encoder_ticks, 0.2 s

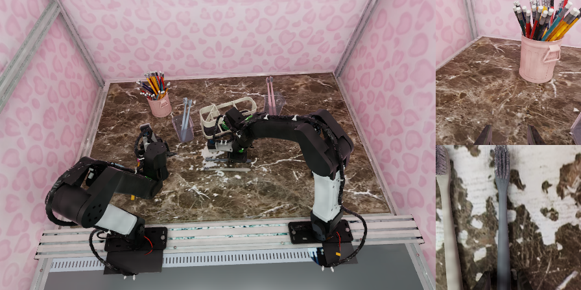R joints 39 111 72 -38 -12 -44, 282 -26 15, 2 30 -95, 99 -10 -1, 23. L joints -26 84 13 53 -43 -11, 335 268 107, 92 31 -23, 32 -95 -1, 31. Camera -176 21 847, 53 0 -85, -4 -100 -2
2490,3315,2862,1619,1914,1551,23,1754,2999,2195,2655,1557,1918,31

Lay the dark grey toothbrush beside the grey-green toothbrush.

2488,3276,2895,1551,1922,1583,24,1754,2999,2195,2655,1557,1918,30
